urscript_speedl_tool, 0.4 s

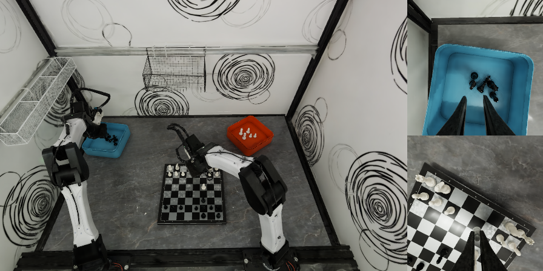R -29 832 487, -17 94 28, 86 0 51, 8. L -512 820 692, -1 88 47, 100 1 1, 28. Camera 896, 0 77 64, 100 0 0

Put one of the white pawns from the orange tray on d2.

speedl(in_tool([-0.004, 0.000, 0.000, 0.00, -0.01, 0.00]), a=5) # right
rq_move(243) # right
speedl(in_tool([-0.005, -0.004, 0.011, -0.01, 0.00, -0.01]), a=5) # left
rq_move(175) # left
